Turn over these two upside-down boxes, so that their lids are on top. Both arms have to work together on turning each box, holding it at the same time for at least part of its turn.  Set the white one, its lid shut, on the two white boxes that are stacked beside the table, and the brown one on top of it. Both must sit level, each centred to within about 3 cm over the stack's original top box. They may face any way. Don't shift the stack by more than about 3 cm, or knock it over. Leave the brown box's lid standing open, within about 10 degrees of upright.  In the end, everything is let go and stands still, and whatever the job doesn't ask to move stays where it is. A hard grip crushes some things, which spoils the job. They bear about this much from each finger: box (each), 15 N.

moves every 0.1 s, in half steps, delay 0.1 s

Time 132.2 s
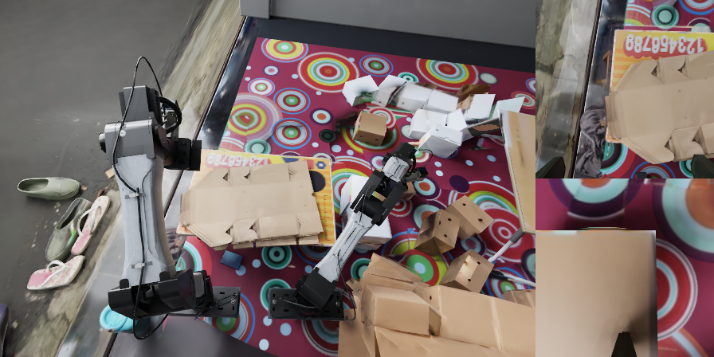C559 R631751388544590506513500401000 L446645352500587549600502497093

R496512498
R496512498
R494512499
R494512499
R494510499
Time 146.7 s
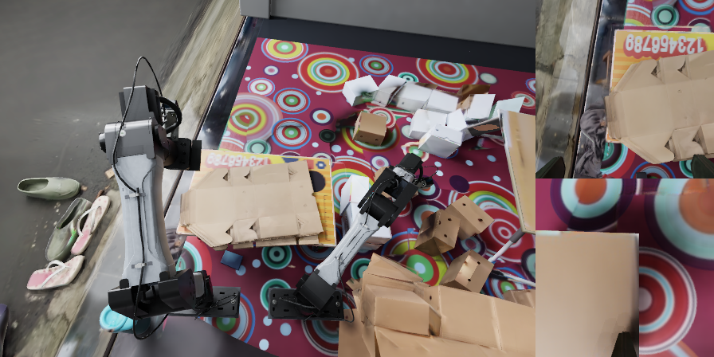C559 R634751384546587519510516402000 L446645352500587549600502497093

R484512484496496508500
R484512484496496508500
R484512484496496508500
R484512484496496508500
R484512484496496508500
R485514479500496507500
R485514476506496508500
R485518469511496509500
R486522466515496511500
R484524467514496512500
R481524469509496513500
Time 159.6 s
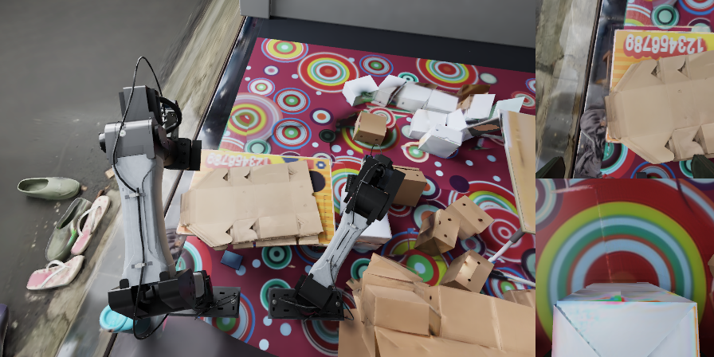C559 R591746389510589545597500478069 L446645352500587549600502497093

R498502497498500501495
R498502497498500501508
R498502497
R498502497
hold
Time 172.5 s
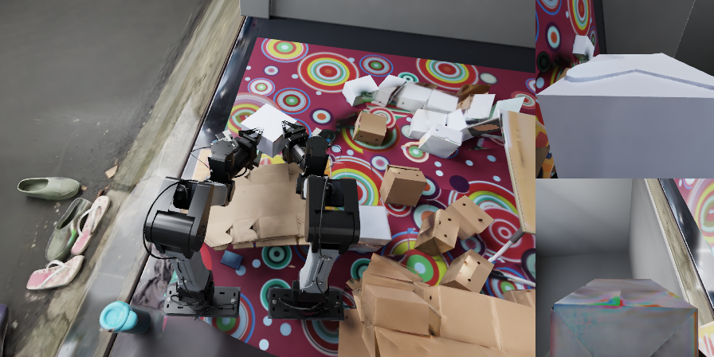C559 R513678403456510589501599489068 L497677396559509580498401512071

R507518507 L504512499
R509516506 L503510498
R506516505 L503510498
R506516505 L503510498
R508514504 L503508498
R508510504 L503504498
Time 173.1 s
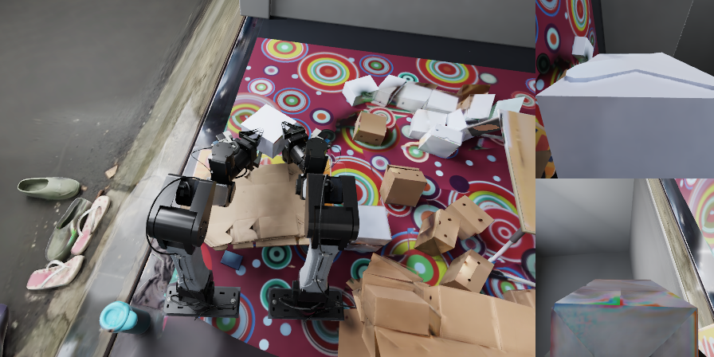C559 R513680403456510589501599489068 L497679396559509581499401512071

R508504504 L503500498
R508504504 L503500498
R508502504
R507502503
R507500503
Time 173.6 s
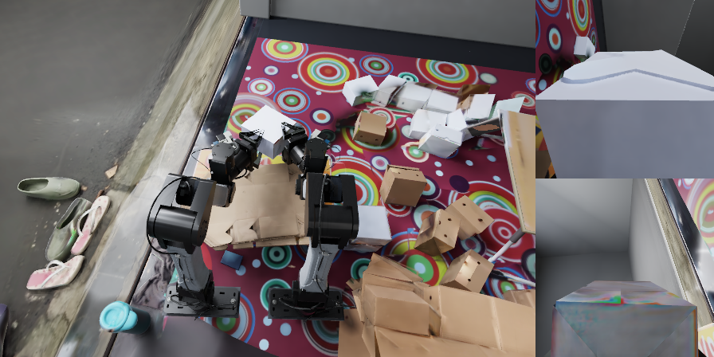C559 R513681403456510589501599489068 L497679396559509580500401511071

R505500504
R504500502
R504500502
hold
hold
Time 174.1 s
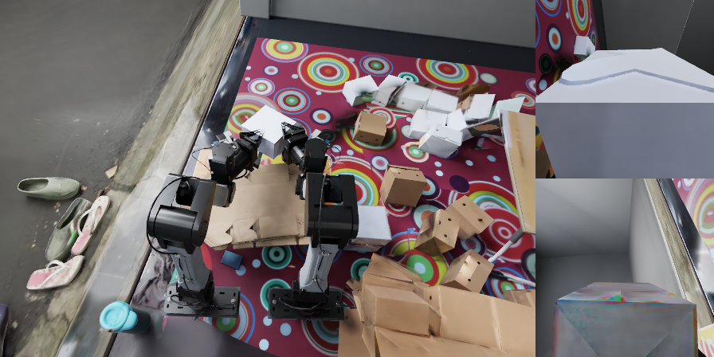C559 R513681403457511590501599489068 L498679395559509580501401511071

R501500502502500499524
R500500500502500499524
R496496498501496502513
R489486495504494502500 L495502503
R489486495504494502500 L493502505
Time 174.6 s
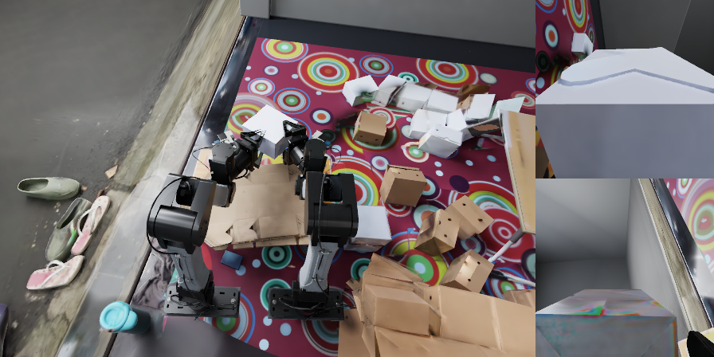C559 R514683404460512591502599488091 L498678395561508579501400510071

R491486494501494502500 L495502503
R492490496 L495502503
R492490496 L495502503
R498486487 L495500503
R505486477 L497500502
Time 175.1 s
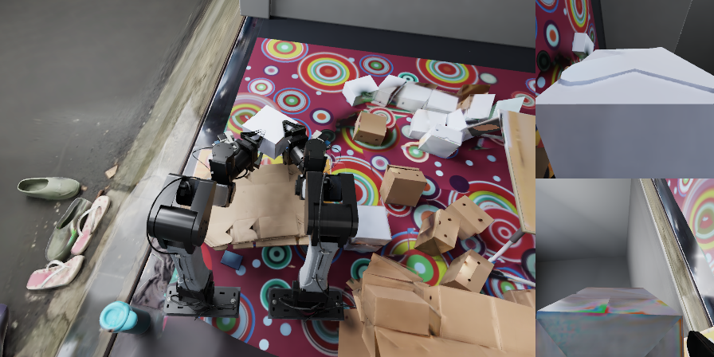C559 R514682404459512590502599488092 L498679395561509579501401510071

R522484448 L497498502
R539488423 L497498502
R584492425495510493500
R617496437490516485500
R658508481482528474500 L514500502498504504500
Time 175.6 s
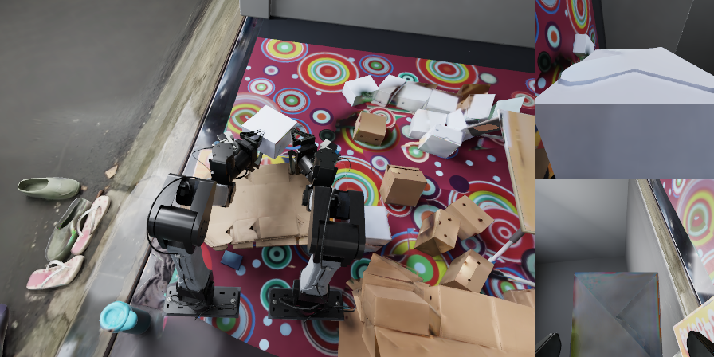C559 R523681393461515591502599484092 L498679395560509580500401511071

R678514516476534463500 L531502502497508507500
R695508533472536454500 L575500506495518513500
R712496536472538446500 L611492512497526520500
R721506508463536445500 L640492511496534525500
R725512483456534445500 L652502510495536528500
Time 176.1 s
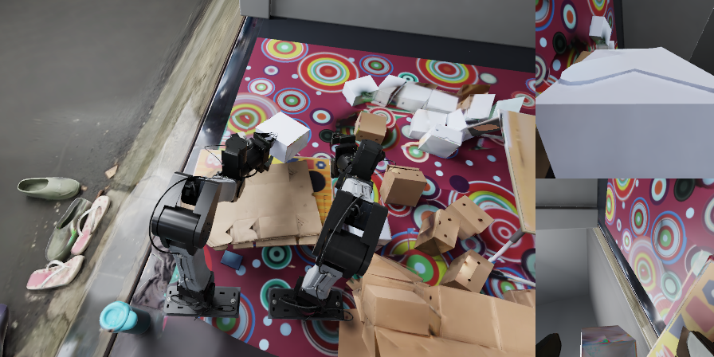C559 R559686392487545589511589457092 L511683394567522571509403522071

R720508447450528447500 L654506496495538531500
R715502426445524450500 L654504482496540530500
R697494395440516457500 L649498465499542530500
R685490374436512462500 L646496453501544529500
R661484349434504469500 L640494438501546529500
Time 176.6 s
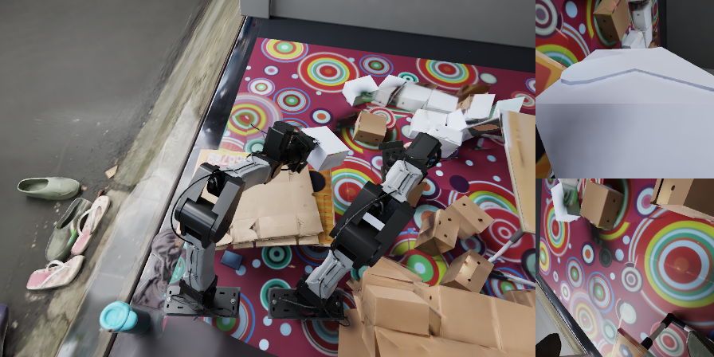C559 R598688376513576563516561423092 L543686388576546545536411529071

R645480334431498475500 L634494427502546528500
R613476324435492485500 L624492412504548527500
R592472322437488491500 L616492401504548527500
R569474345445486495500 L610498395503548525500
R560478370453486496500 L609506394505546524500
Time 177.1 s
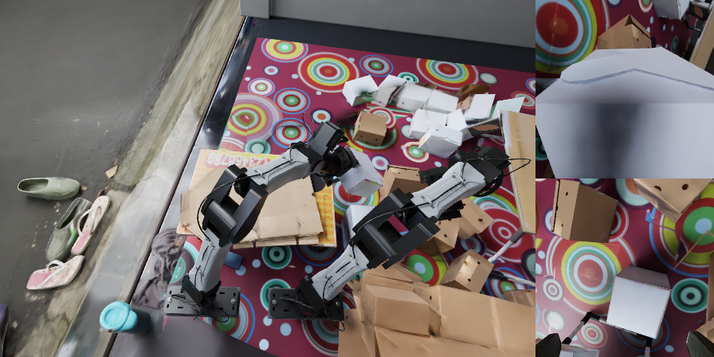C559 R618682340515596525516523404092 L568686367574566516563425519071

R545490407465488495500 L604538414506536515500
R536496433473490497500 L600566434505526511500
R524502461482494498500 L579586463503514508500
R520504476488496496500 L562586483503506505500
R516506484492498499500 L543560499
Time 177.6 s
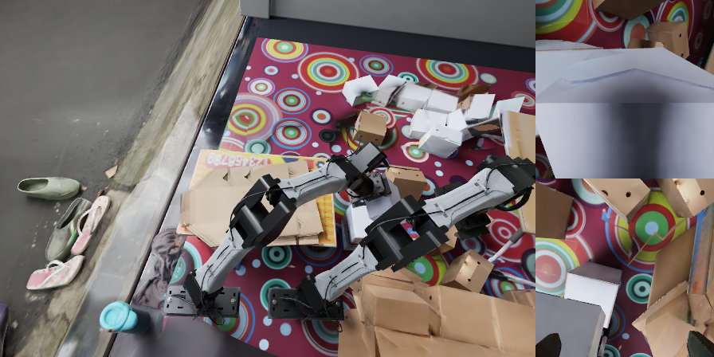C559 R623679326514599510522507403092 L587696349568574500573432505071

R514506485492500499500 L532534504
R515506487494502499500 L525512507
R515506487494502499500 L520502508
R512506489 L515502507
R505504494 L513504505
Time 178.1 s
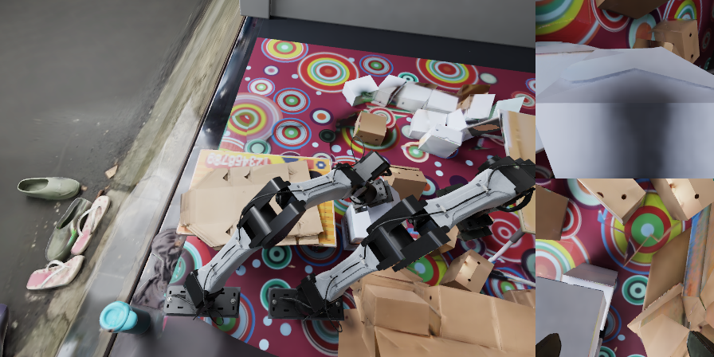C559 R624679324514599508522505403092 L591702348567574501574433504071

L513504505
L512504504
L510506503
L507504500
L504500499
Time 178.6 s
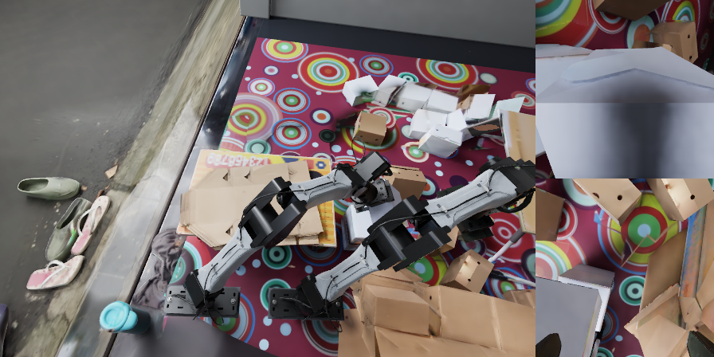C559 R624680324514599507522503403092 L592703349568574502574432503071

L504498499
L502496499
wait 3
L500504500
L499508498
L499520498
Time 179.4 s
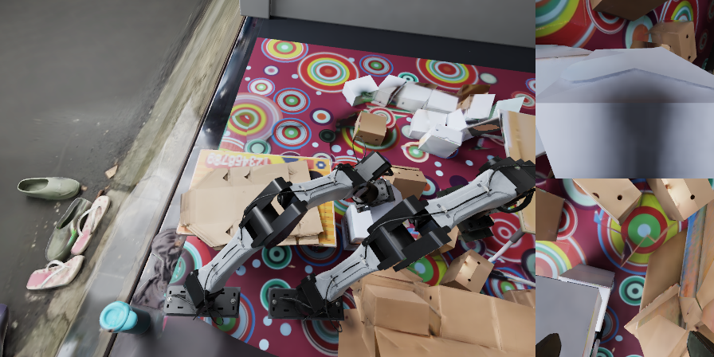C559 R624680324514599507522503403092 L593703349568573502573432503071

L497534495
L491550491
L484566487494500509500
L481568487493500510500
L484562487494500509500
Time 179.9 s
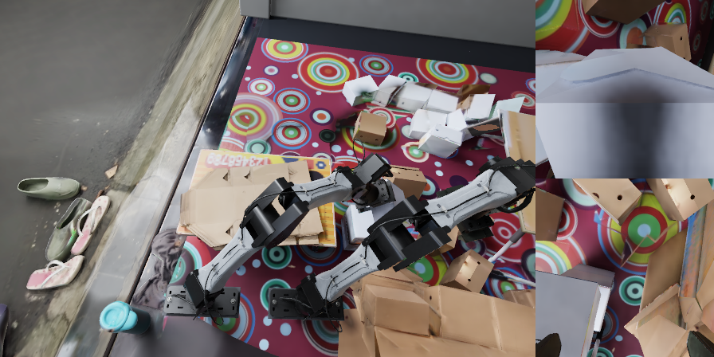C559 R624680324514599507522503403092 L594705350570571503571430502071

L485548489495500506500
L485540489495500506500
L485536489496500508500
L486532490496500508500
L486532490496500508500
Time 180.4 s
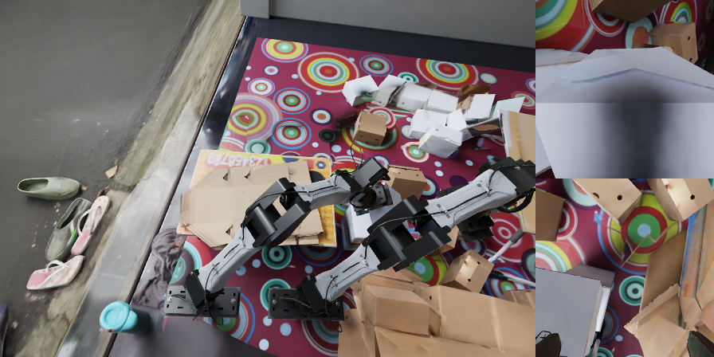C559 R624680324514599507522503403092 L594708349570571503571430502071

L486530490495500506500
L485530493495500506500
L488524494496500505500
L492516496
L492514496
L492514496
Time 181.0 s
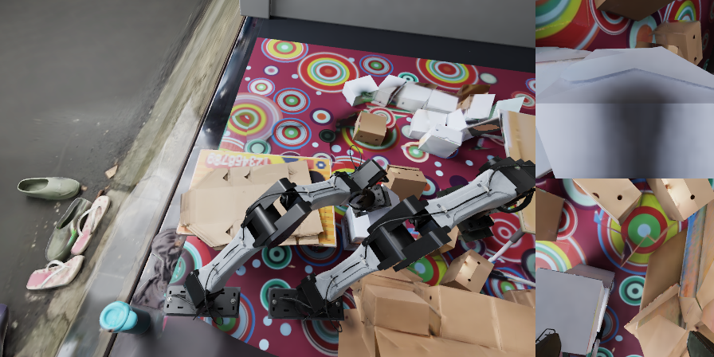C559 R624680324514599507522503403092 L593710349570572503572430503071

L492514496
L492512496
L492512496
L493512497
L493510497
L494510499
L496508501
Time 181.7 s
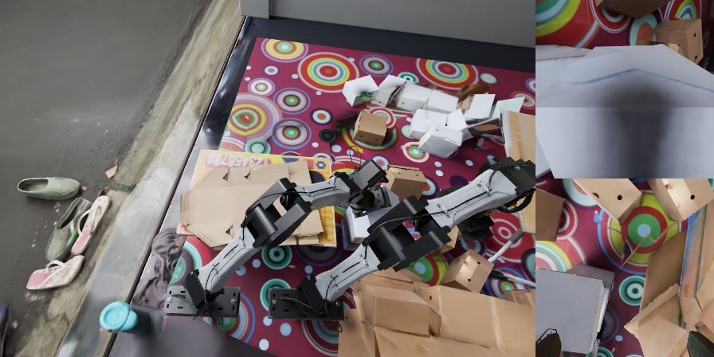C559 R624680324514599507522503403092 L593711348570572502572430502071

L496506501
L497506502
L497506502
L497506502
L497506502
L497506502
L497506502
L497506502
L497506502
L497506502
L497504502
L497506502500498503523
L497504502501498502523
L510486507504500495512
L524454510507502485500
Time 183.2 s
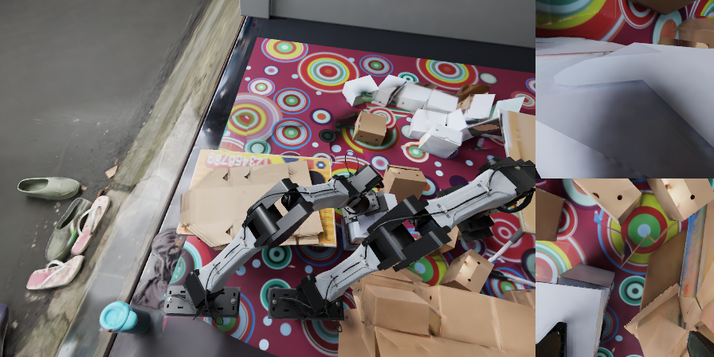C559 R624680324514599507522503403092 L589718347563578500577437507092

L527446510508504484500
L523450508505504487500
L516454506505504489500
L511464505505502489500
L497480500503502493500
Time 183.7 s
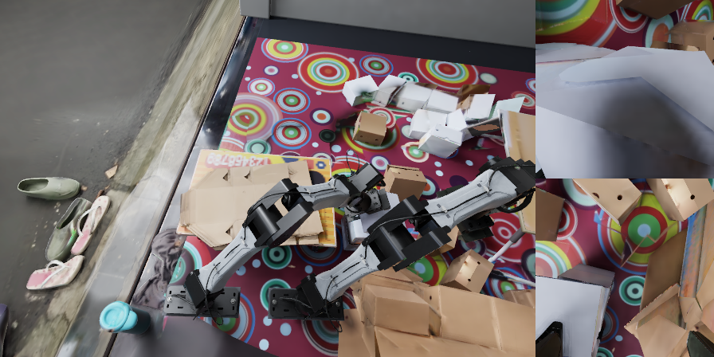C559 R624680324514599507522503403092 L591716348566575502575434505092

L486490498
L472502495
L469502495
L468498493
L466496497
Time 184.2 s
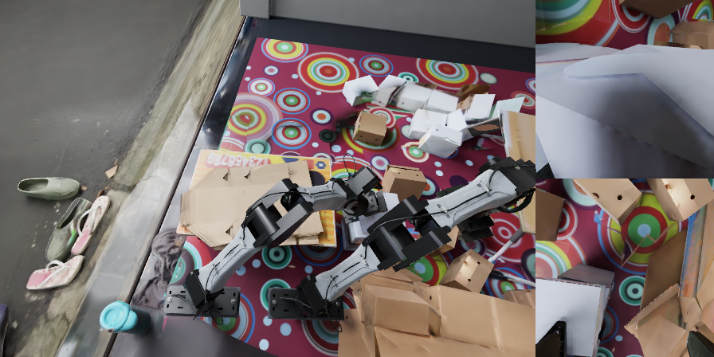C559 R624680324514599507522503403092 L589719347566575502575434505092

L464496498
L466498497
L462494495
L457490494
L445462495
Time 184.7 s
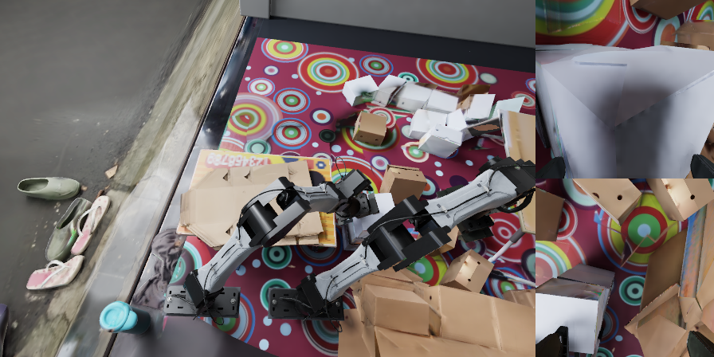C559 R624680324514599507522503403092 L584721347568574503573432504092

L431446500
L428438502
L435428502
L449434494
L457444488500506497500
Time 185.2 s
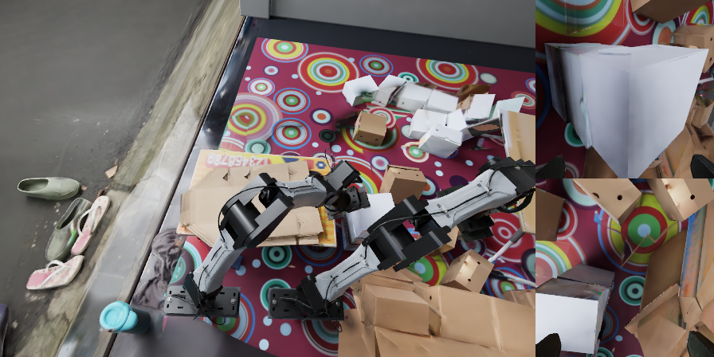C559 R624680324514599507522503403092 L573711348567574504574433505092

L466464487499506498500
L471478486497506500500
L479490488
L482494488
L485494489
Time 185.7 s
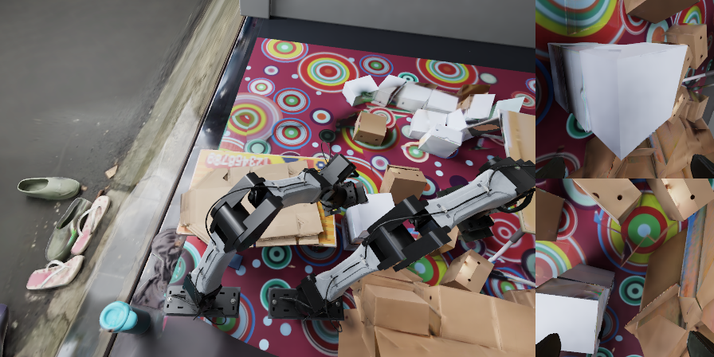C559 R624680324514599507522503403092 L570705348568573503573432504092

L485494489
L486494490
L486494490
L490494493
L494496495
L498498497
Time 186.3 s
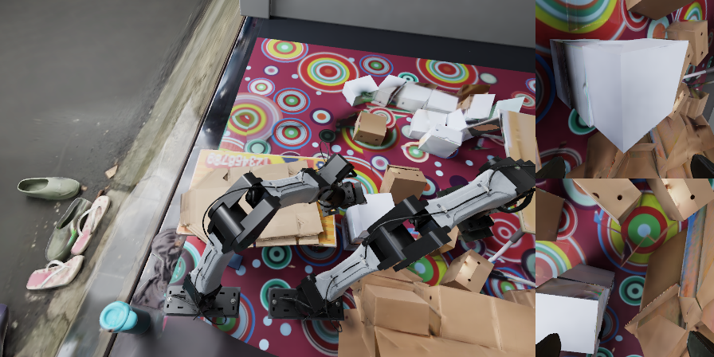C559 R624680324514599507522503403092 L569704347568573502573432503092

L499502498
hold
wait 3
L487488499
L476476497
R501506512500504497500 L447442494
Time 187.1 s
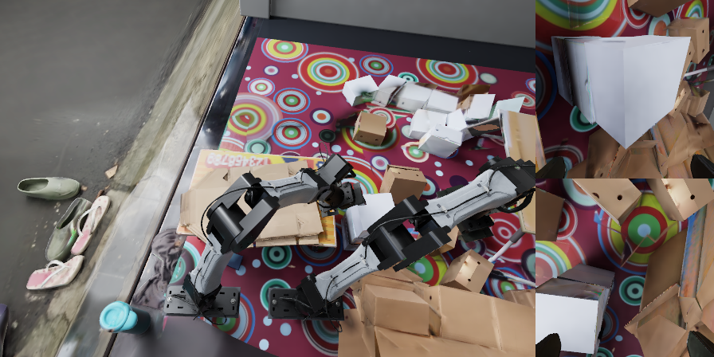C559 R624680324514599507522503403092 L567704346568574501574432504092

R503512525502508496500 L427412493
R506528560506516488500 L408388512496488498500
R505540590507524483500 L403380532489478495500
R496554616509532481500 L407390566476458497500
R498556622511540480500 L419390594466442497500
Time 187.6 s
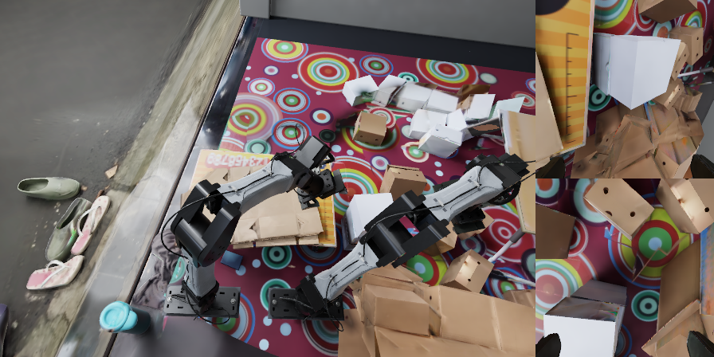C559 R627685334523597510517506402092 L547686348565576502575436515092

R501568619511546480500 L421386603461430493500
R506582616507548483500 L413388598457424491500
R506598609504544488500 L401400582453420492500
R509602606502540489500 L397406573450418491500
R518590602502530489500 L396418557449418490500
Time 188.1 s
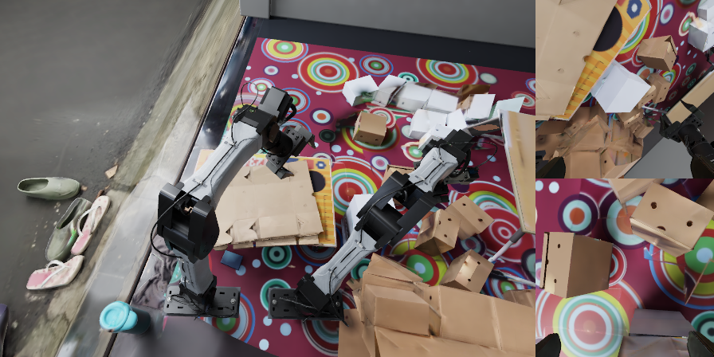C559 R627700361538592511498513401092 L523662364562578512556446563092

R524576600504522488500 L396426547449420487500
R524560586504516488500 L411440534455430488500
R520554574503512490500 L426450528462438488500
R517536554501508492500 L455472522471456491500
R512524541503506493500 L472486520478468493500
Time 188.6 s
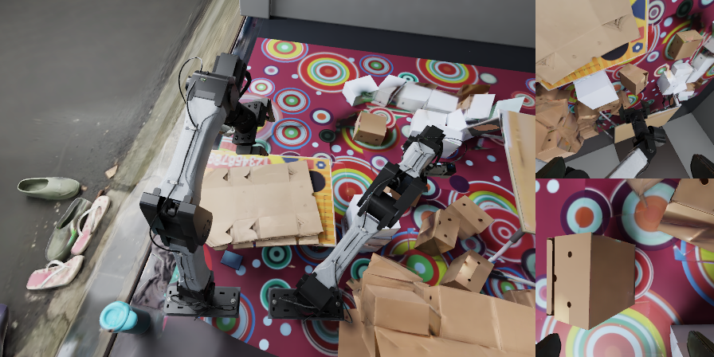C559 R630716378541591508489514402092 L501645369558579520515466593092

R506510523501504494500 L492500520484482494500
R503502515499504496500 L501508519488490496500
R502500513498502494500 L506512518492494499500
R502502513 L507512517492496499500
R501504512 L506512515494496499500
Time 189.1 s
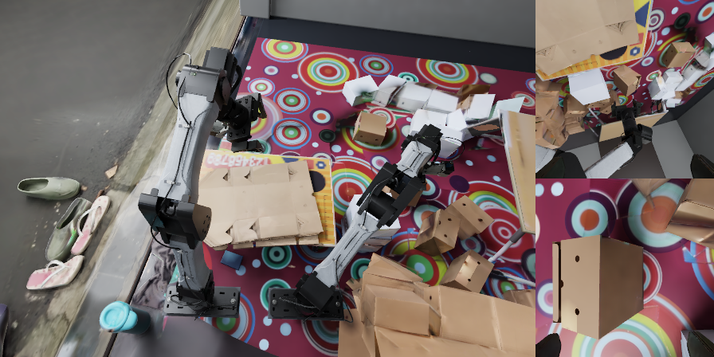C559 R631718380542590508487515402092 L498643369558579520506471596092

R499504513 L506512515494496499500
R499506508 L505512514
R498504504 L504508512
L503502508
L502496503
